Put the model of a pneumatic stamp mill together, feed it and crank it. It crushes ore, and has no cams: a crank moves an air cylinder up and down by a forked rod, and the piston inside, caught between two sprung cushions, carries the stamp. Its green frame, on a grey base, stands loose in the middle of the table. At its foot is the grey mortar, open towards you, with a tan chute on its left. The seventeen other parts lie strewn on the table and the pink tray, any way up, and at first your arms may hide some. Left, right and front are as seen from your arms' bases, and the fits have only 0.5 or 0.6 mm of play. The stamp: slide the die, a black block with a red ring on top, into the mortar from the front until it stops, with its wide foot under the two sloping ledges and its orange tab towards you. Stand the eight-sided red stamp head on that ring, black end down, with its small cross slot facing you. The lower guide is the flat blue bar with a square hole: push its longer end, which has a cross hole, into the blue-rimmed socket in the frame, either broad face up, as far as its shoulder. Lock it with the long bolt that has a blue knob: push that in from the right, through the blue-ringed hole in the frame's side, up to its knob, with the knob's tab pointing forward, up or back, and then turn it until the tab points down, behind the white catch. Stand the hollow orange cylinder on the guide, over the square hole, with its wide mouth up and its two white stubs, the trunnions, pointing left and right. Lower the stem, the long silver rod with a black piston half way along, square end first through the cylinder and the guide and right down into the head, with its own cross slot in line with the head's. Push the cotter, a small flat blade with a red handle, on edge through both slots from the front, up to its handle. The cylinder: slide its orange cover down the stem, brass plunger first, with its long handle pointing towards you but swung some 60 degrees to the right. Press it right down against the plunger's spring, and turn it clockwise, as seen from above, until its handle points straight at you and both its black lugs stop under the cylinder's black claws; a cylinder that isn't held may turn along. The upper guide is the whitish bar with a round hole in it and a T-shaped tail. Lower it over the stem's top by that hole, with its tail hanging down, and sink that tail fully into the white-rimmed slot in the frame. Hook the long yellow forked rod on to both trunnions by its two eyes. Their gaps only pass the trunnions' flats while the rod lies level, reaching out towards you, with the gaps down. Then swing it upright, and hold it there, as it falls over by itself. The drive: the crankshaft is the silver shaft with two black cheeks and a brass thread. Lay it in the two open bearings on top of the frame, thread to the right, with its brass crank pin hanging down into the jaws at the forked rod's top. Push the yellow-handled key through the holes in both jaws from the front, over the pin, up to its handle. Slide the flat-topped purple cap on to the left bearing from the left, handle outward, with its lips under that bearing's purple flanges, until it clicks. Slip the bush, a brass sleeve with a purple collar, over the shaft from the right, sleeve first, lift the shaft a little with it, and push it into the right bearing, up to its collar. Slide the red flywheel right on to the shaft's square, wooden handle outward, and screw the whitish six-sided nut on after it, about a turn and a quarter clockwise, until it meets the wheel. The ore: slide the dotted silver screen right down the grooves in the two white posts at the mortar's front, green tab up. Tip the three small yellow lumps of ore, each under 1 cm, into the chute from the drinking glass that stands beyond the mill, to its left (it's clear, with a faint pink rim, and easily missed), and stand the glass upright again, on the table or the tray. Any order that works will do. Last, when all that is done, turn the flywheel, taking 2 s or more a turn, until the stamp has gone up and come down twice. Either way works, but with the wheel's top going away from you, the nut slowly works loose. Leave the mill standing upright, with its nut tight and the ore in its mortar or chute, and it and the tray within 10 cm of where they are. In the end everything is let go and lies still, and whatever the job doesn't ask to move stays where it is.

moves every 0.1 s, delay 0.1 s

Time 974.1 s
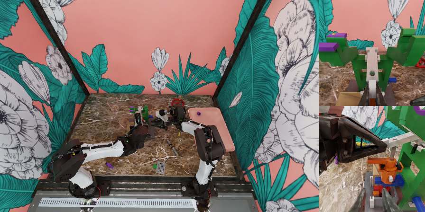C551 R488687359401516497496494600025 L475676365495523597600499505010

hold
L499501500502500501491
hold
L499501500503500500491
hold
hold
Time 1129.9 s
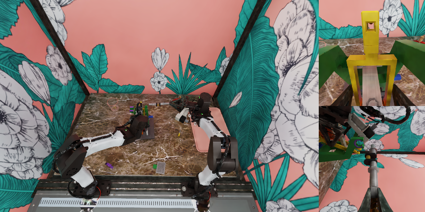C551 R515657375402496518502400493010 L474683376503545589600501496060

L500499500500500500490
L500500500500500500490
L499501499499499500490
L499501499499500500490
L499501499499500500495
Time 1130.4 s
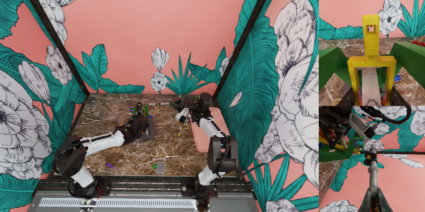C551 R515657375402496518502400493010 L475682376503544590600501496050

L499501499499500500495
L499501499499500500495
L499501499499499500505
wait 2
L499501499501498500500
L499500499502497500500
L498500499504494500500
L496499499506491500500
L496498499507491500500
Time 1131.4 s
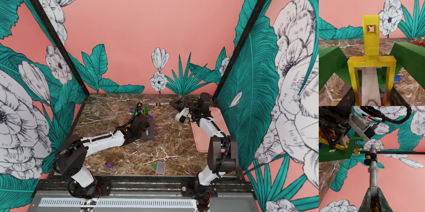C551 R515657375402496518502400493010 L475682376502543590600501498050

L495498498507492500500
L496499498506494499500
L496499498506495499500
L496499498505496499500
L496499498504497499500
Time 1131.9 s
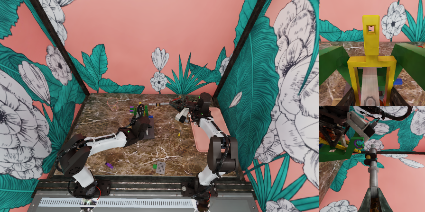C551 R515657375402496518502400493010 L475682376496539592600502503050

L496499499503497499500
L496500499503497499500
L496500499503497499500
L496500499503497499500
L496500499503497499500
L496500499503497499500
L497500499502498499500
L497500499
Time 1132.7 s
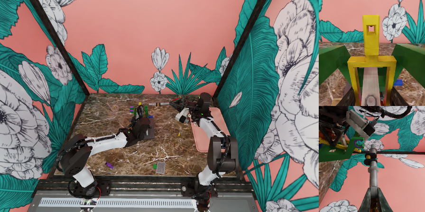C551 R515657375402496518502400493010 L475682375495537593600501505050

L497500499
L497500500
L497500500
L497500500
L497500499
L498500499
L498500499
L498500500
L498500500
L498500499502499500500
L498499498504499501500
L498499497508499501500
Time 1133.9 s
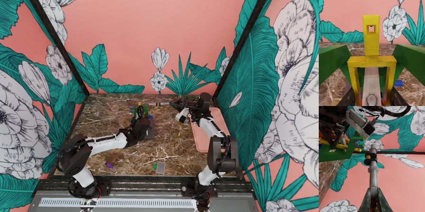C551 R515657375402496518502400493010 L474682375495535593600500505050

L498498495512499502500
L499498494514500502500
L500498494516500503500
L500498495515500504500
L501498495514500504500
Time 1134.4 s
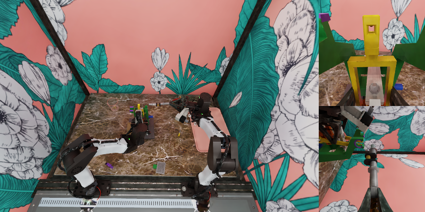C551 R515657375402496518502400493010 L474682373494519598600498506050

L501499496511501504500
L501499496509501504500
L501499497506501503500
L501500498504501503500
L501500499502501503500
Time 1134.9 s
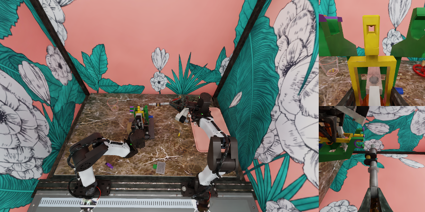C551 R515657375402496518502400493010 L474682371493506600600499507050

L501500500501501503500
hold
hold
hold
hold
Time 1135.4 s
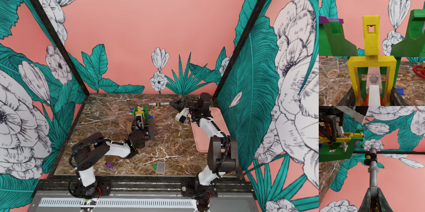C551 R515657375402496518502400493010 L474682371493504600600500507050

hold
L502501500
L502501500
L502501500
hold
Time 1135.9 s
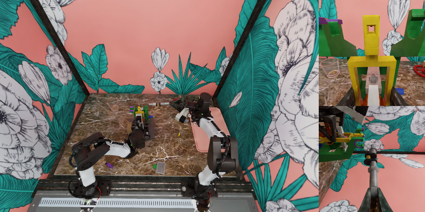C551 R515657375402496518502400493010 L474682371493504600600501507050

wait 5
R493498503498501501491
R486497505496503501491
R473492505495503501491
R465487506496503501491
R471486506497503500491
R471479507501504500491
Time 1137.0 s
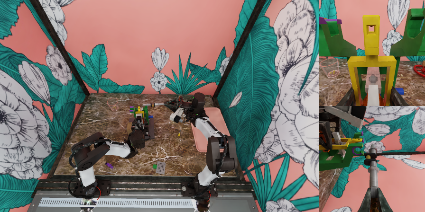C551 R507657374402497518503400498010 L474682371493504600600501507050

R471476507503505500491
R473477506504504500491
R471476501505504500491
R472475499506504500491
R476490499506504500491
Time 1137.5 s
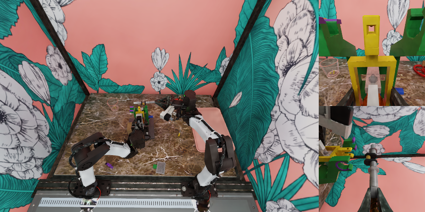C551 R493652373402498518502400498010 L474682371493504600600501507050

R483501500506504500491
R492505503506504500491
R498510506505504500491
R500510507505503501491
R500509507506502501491
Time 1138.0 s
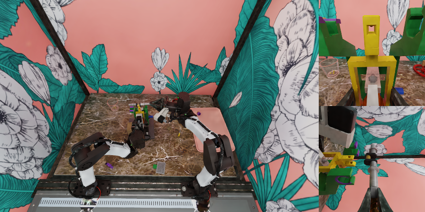C551 R487656372402499520501400498010 L475682371494504600600501506050

R500506505506501501491
R500500504506501501491
R502488500506500502491
R503480497506499503491
R503480497506499502491
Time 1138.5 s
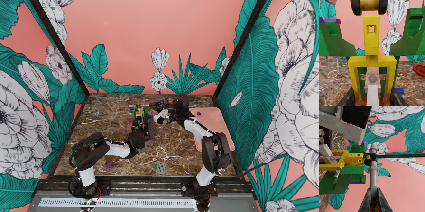C551 R486660373402500520500400498010 L475682371494504600600501506050

R503481498506500502491
R503481498506500502491
R503481498506500502491
R503481498506500502491
R503481498506500502491
R503481498506500502491
R503481498506500502491
R503482498506500502491
R502484498505500502491
R501489499503500501491
R501495501
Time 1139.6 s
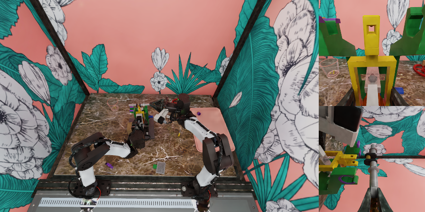C551 R487657372402497520502400495010 L475682371494504600600501506050

R500497501
R500498501
R501498502
R501498502
R500498501
R500498501
R500498501
R501498502
R501498502
R501498501
R500498501
R500498501
R500501502
R501504502
R501507502
R501510502501500500491
R501511502
R501515503
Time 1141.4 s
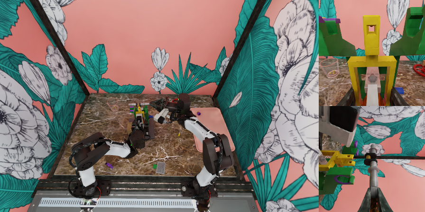C551 R487655372402496519503400492010 L475682371494504600600501506050

R501519503
R501520503497500499491
R501521504496500499491
R501521504496501499491
R501521505495501499491
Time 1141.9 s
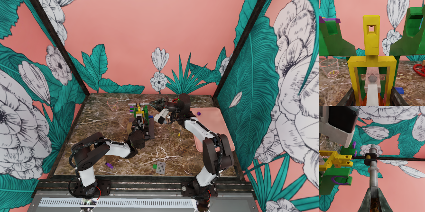C551 R487654372402494518504401489010 L475682371494504600600501506050

R501522505495501498491
R501521505495501498491
R501521505495501498491
R501521505495501498491
R501521505495501498491
R501521505495501498491
R501519505495501499491
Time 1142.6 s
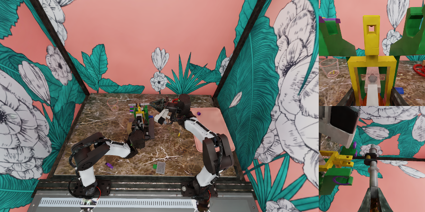C551 R487655372402495518504401489010 L475682371494504600600501506050

R500514504496501499491
R500507502
hold
hold
hold
hold
L500500499501501500500
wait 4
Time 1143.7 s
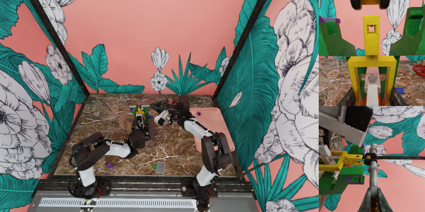C551 R487660372402497519502400493010 L475682371494504600600501506050

hold
hold
hold
hold
hold
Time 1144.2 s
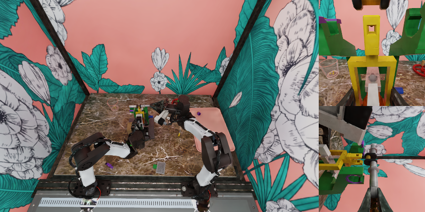C551 R487660373402496519502400493010 L474682370494503600600501506050

hold
hold
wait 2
R500502500
R500504501
R500507501
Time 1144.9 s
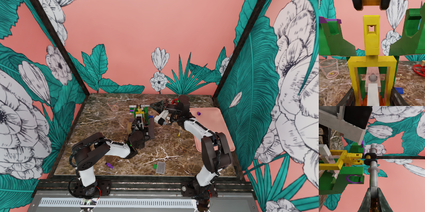C551 R487660373402496519502400493010 L474682370494503600600501506050

R500509501
R500509501
R500507501
R500506501
R500504501
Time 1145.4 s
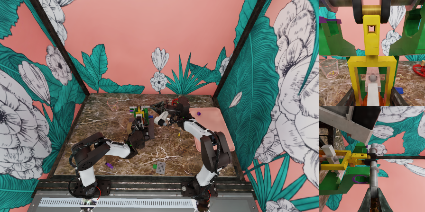C551 R487662372402496519502400494010 L474682370494503600600501506050

R500504501
R500503501
R500502501
R500502501
R500502501
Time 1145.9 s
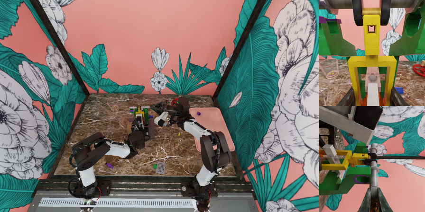C551 R487663372402496519502400493010 L474682370494503600600501505050

R500502501
R500502501
R500502501
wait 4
R500502500
R500504500500501499491
R500506500
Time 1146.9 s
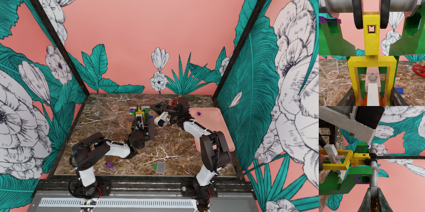C551 R487663373402496519502400493010 L474682370494503600600501505050

R500508500
R500509499500501498491
R500509499
R500506499
R499505499
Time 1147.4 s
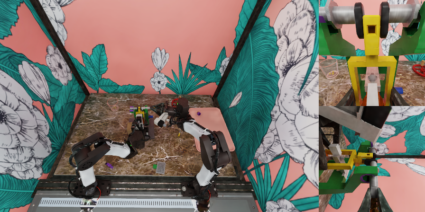C551 R487665373402497520501400494010 L475682370495503600600501505050

R499504499
R499504499
R499504499
R499504499
R499504499
R500504499
R500504500
R500503500
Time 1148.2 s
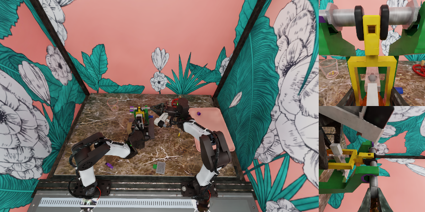C551 R487666373402498520501400493010 L475682370495503600600501505050

R500503500
R500503500
R500503500
R500503500
R500503500
R500503500
R500503500
R500503500
R500504500
R500506500
R500506500
R500504500
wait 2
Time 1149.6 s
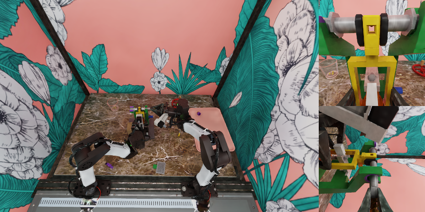C551 R487667373402498521500400493010 L475682370495503600600501505050

L500500500501500500514
L500500500500500500513
L500500500500500500509
hold
hold
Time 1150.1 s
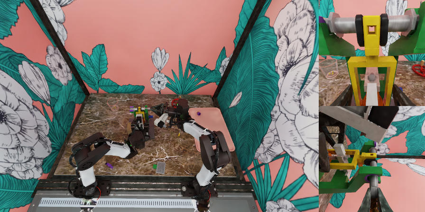C551 R487667373402498521500400493010 L475682370495503600600501505062

hold
L500501494
L501501487
L500501480
L500501475
L497497476
L495492480502498498500
L493489483502497497500
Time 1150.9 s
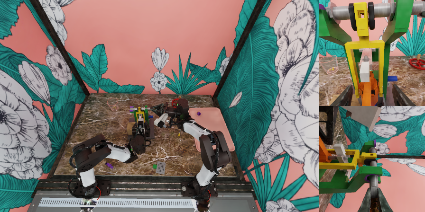C551 R487667373402498521500400493010 L477685364497505600600504503062

L493489486502497497500
L494491487502498498500
L494492487502498498500
L494493487
L494493487
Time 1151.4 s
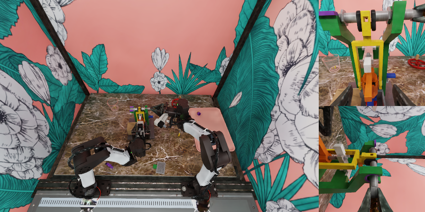C551 R487667373402498521500400493010 L477684359496504600600503504062

L494492491
L494492494
L494492496
L495492496
L495493496
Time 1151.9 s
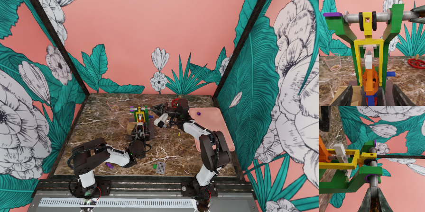C551 R487667373402498521500400493010 L477684357495504600600503505062

L495493496
L495493496
L495493496
L495493496
L495493496
L495494496
L496494496
L497495497
L498496497
L497496498
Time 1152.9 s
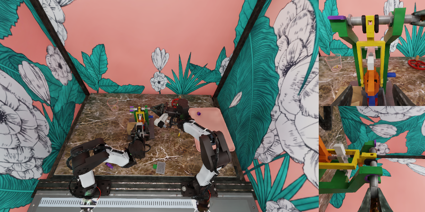C551 R487667373402498521500400493010 L476683357495503600600502505062

L498496498
L498496498
L498496498
L498496498
L498496498
L498497498
L498498498
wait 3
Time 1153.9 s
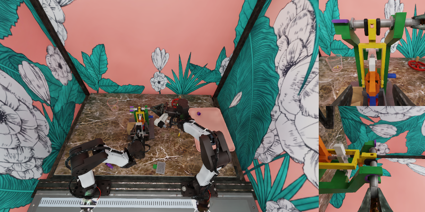C551 R487667373402498520500400493010 L476682357494503600600501505062

hold
R500500500500500500514
R500500500500500500512
R500499500500500500510
R501493499
R501491498503500501500
R500491498503500501500
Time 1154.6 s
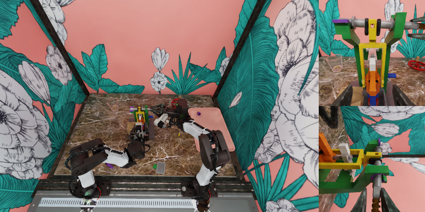C551 R487669373402500521499400497021 L476682356495503600600501505062

R500491498503500501500
R501491498503500501500
R501491498503500501500
R501491498504500501500
R500491498503500501500
R501491498503500501500
R501491498504500501500
R501491498504500501500
R500491498503500501500
R507491496504500501500
R513491495504500501500
R520491492504499501500
R526491491504500502500
R524489487505498502500
R520488485506498502500
R517486485506497502500
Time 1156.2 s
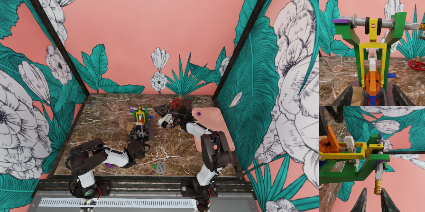C551 R494671374403500523499400498021 L476682356495503600600501505062

R514485485506497502500
R513485486506497502500
R511484485506497502500
R510483485507497502500
R510483485507497502500
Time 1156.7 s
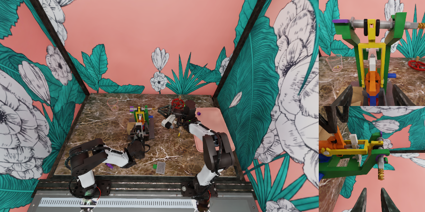C551 R498671373403500524499400499021 L476682356495503600600501505062

R508483486507497502500
R505483487507497501500
R503483487507497501500
R502483488507497501500
R502483488507497502500
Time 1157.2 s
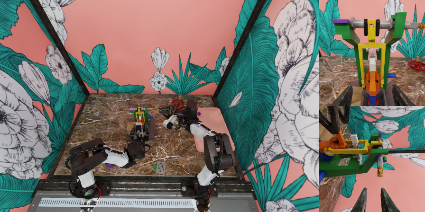C551 R500671372403500523500400499021 L476682356495503600600501505062

R502483489507498502500
R502483489508498502500
R502484489508498501500
R502484489507498501500
R502484489507498501500
R502484489507498501500
R502484489508498502500
R502483489508498502500
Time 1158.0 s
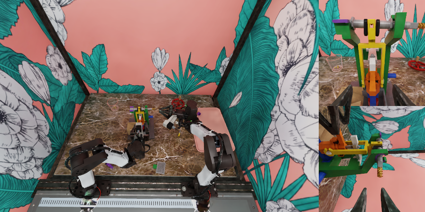C551 R500671372403500523500400499021 L476682356495503600600501505062

R502483489508498502500
R502484489507498501500
R502484489507498501500
R502484489507498501500
R502484489507498502500
R502484489507498502500
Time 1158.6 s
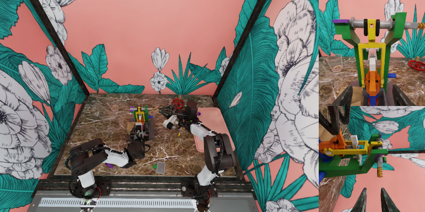C551 R500671372403500523500400499021 L476682356495503600600501505062

R502484489507498502500
R502484490507498501500
R502484489507498501500
R502484489507498501500
R502484490507498501500
R502483490507498502500
R502483490508498502500
R502483490508498502500
R502483490508498501500
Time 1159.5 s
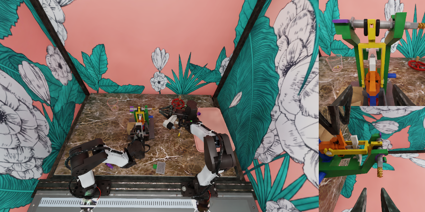C551 R500671372403500523500400499021 L476682356495503600600501505062

R502484489507498501500
R502484490507498501500
R502484490507498502500
R502483490507498502500
R502483490507498502500
R502484490507498501500
R502484490507498501500
R502484490507498501500
R502483490508498502500
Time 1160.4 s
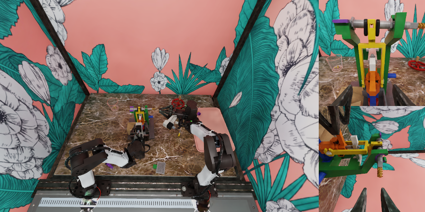C551 R500671372403500523500400500021 L476682356494503600600501505062

R502483490508498502500
R502485490507498501500
R502489491505498501500
R502490492505498501500
R502491493505499501500
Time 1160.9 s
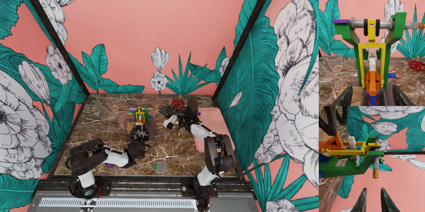C551 R500669371402499522500400497021 L475682356494503600600501505062

R502491493505499501500
R502491493505499501500
R502491493505499501500
R502491493505499501500
R502491493505499501500
R502491494504499501500
R501493496503499501500
R500497499
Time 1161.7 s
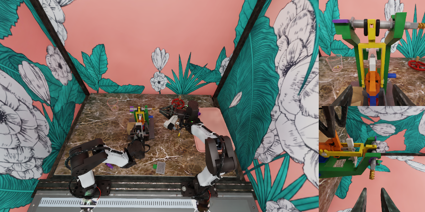C551 R501667370402498521501400494021 L475682356494503600600501505062

hold
hold
hold
hold
R500503505495502500500 L498499503498502502500
R500505509491503500500 L497496505496504504500
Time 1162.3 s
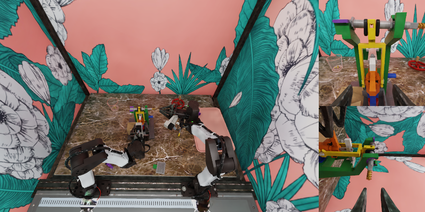C551 R501667370402497521501400492021 L475682356494503600600501505062

R500509514485505500500 L489489502492506507500
R500512519480506500500 L483485499488507510500
R500513523476508500500 L477483499485507512500
R500514525473510500500 L476485500483507513500
R500512520479508500500 L486501502485506513500
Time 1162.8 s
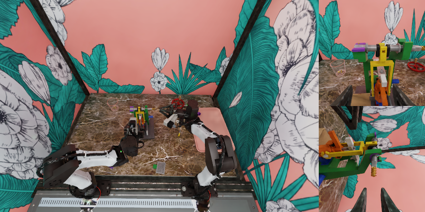C551 R501669372403501525502400509021 L468670356499508600600503501062

R499513519478508500500 L484508507484505517500
R499515520476509501500 L478512511482505520500
R500515522474510501500 L467509517481503520500
R501516522473511501500 L464501518482502517500
R501513518479508500500 L477503512486503513500
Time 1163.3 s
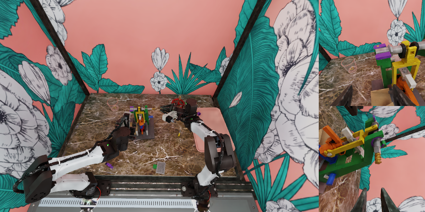C551 R502672377406508534505406534021 L457668360498524597598520497062

R501514517478509500500 L478509511485504512500
R501516517477510501500 L473509511484503512500
R500513515481508501500 L479503510487503508500
R501514515480508501500 L474497508488502506500
R501513514480508500500 L472497506487502506500
